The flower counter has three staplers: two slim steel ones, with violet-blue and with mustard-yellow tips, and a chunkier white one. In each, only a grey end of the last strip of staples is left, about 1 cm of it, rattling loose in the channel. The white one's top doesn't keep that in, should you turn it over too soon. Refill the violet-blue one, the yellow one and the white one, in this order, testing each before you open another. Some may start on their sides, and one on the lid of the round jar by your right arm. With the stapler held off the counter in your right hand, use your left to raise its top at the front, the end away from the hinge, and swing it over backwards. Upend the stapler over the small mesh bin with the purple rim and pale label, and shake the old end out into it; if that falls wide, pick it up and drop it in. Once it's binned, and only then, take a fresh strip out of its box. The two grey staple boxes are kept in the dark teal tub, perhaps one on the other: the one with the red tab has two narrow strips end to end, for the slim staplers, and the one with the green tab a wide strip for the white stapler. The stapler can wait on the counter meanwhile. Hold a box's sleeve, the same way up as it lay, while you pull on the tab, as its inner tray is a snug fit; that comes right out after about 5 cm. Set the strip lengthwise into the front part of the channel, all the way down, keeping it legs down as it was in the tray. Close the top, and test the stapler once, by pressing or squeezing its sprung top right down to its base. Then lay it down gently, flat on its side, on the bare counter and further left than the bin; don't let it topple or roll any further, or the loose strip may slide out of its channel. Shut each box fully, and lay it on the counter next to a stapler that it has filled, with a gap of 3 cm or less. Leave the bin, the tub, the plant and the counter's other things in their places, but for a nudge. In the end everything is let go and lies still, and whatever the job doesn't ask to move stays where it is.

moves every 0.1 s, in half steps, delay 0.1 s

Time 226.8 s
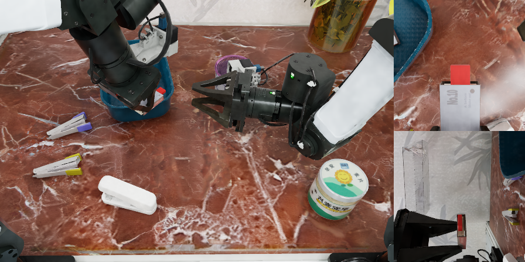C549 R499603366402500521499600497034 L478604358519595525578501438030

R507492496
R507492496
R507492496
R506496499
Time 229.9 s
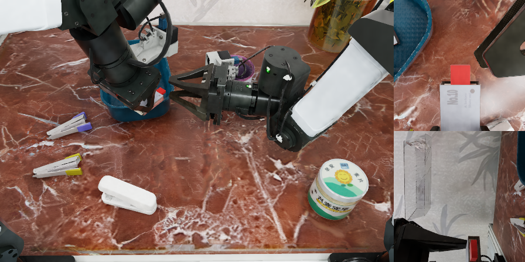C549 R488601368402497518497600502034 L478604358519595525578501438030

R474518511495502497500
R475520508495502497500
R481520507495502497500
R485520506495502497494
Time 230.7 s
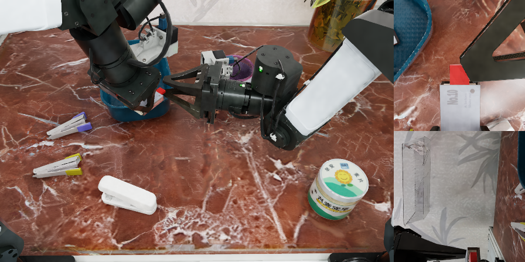C549 R486602369402498519498600501028 L478604358519595525578501438030

R494510501
R498502500498500500494
R499500502500500500494
R498498500500500500495
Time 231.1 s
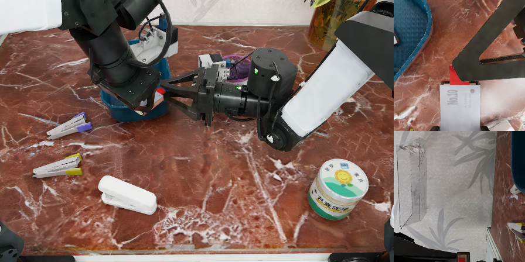C549 R484603369402499520499600500023 L478604358519595525578501438030

R500500500
hold
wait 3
R501500498500498500494
R500500498500498500494
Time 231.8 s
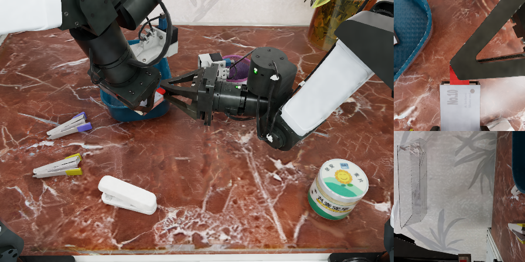C549 R484603370402499520499600500020 L478604358519595525578501438030

hold
hold
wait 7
R500500502500500500494
R500500502500500500494
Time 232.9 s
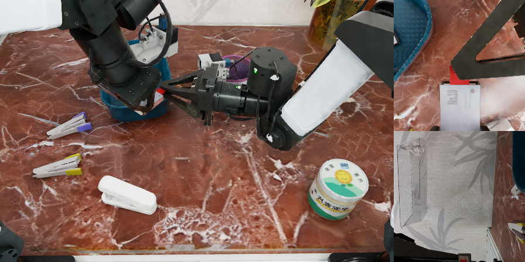C549 R484603369402499520499600500014 L478604358519595525578501438030

hold
hold
hold
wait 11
R500500500500500500495
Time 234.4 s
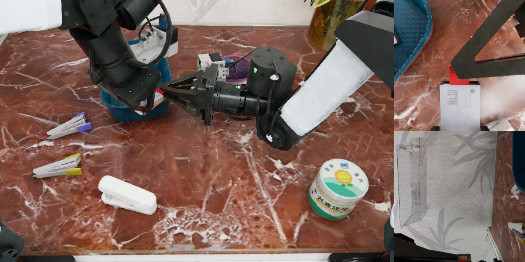C549 R484603369402499519499600500010 L478604358519595525578501438030

R500500500500500500495
R500496500500500502495
R500494500
R500494500
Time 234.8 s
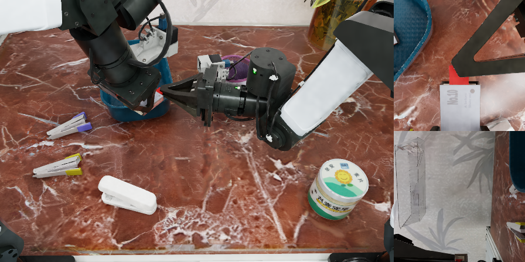C549 R484604369402500519499600499003 L478604358519595525578501438030

R500494500
R500494500502502501504
R500494500
R505494505
R508494508
R508494506
R505494505
R505496505
R503496505
R503496505
R503496505
R503496505
R503496503
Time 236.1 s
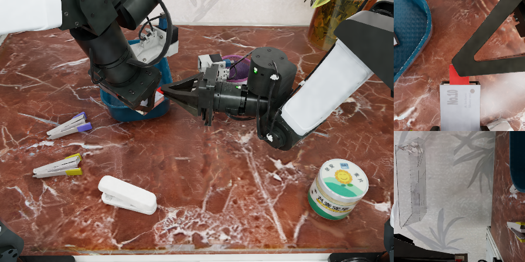C549 R485604370402499519499600499003 L478604358520595525578500437030

R501496504
R500496502 L497500497
R500496502 L497500497
R500496502
L497500497
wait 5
R498498499
R494498493
R495498495
R495498495
R495498495500500500520
R495498495500500500520
R495498495500500500513
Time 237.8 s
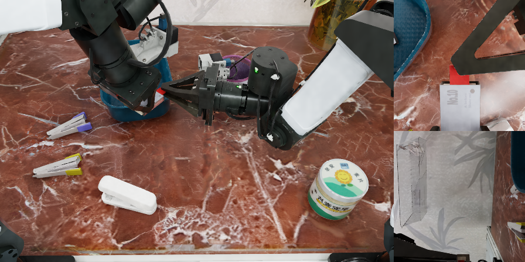C549 R485603370402498519498600500015 L478604358519595524578500437030

R497504495 L506496509505500495500
R499508494 L509494510505500495500
R498508492 L509496510505500495500
R522508488 L509494510507500496500
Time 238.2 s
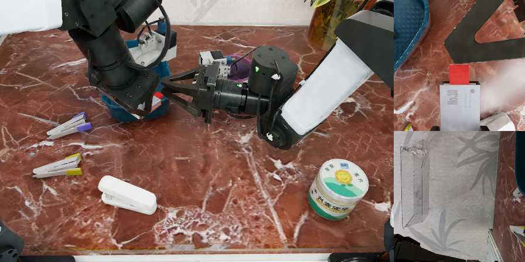C549 R485602370402497520498600501022 L477605357518596523578500437030

R544508485 L506494509505500497500
R551508483 L503496505
R552498485500496500512 L501496504
R544492485502494500512
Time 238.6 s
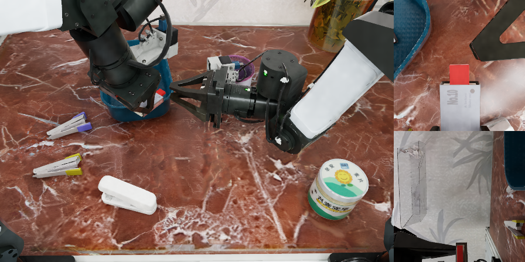C549 R490604369402500521499600499024 L478604358519595524578500437030

R539492482502492500507
R534494481500492500500
R529500482500492500500
R527504483498494499500
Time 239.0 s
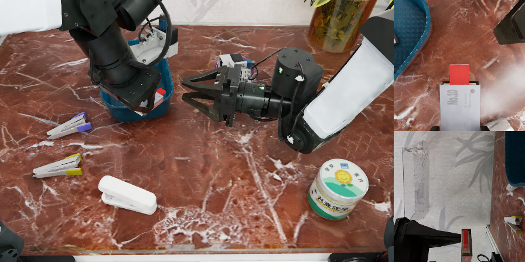C549 R495603368402499520499600499034 L478604358519595525578500437030

R525502485500494498500
R525498485
R523498486500494500500
R517504487498494499500
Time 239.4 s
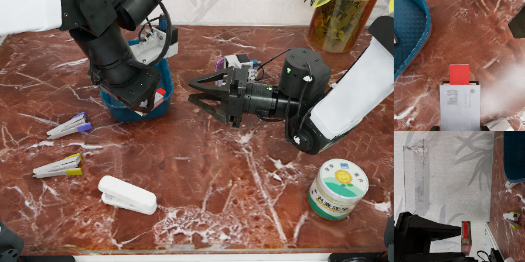C549 R498602368402499520499600500034 L478604358519595525578500437030

R514506488498494499500
R510504489
R510504489
R508504490
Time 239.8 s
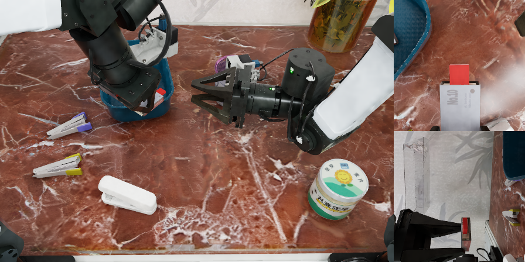C549 R499602367402499518499600499034 L478604358519595525578500437030

R508504492
R507502494
R505500497
R501500498
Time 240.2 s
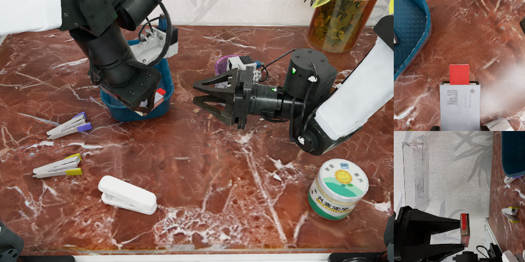C549 R500602366402500517499600499034 L478604358519595525578500437030

R500502498
hold
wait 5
R480500478498514500494 L500496498500488500500
R461494458500526500494 L500494498500476500500
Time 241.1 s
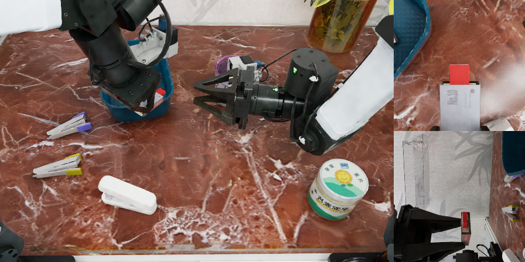C549 R500603366402500517500600499033 L478604358519595525578500438030

R455490452500528500488 L498492499500472500500
R451476461505538503488 L498488499502464500500
R455478476503548503488 L494486500502460500500
R463488483500548502490 L492488500502462500500
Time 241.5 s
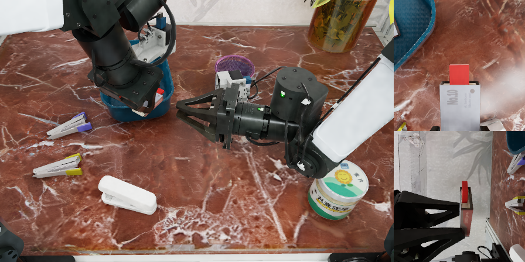C549 R491602354403501525501600499017 L478603357517595526585500447030

R464490480500548502492 L492488500502460501500
R473490490500550500494 L490490501502462501500
R475490490498548500495 L492490500502464501500
R483488498499540502500 L490494502502470501500
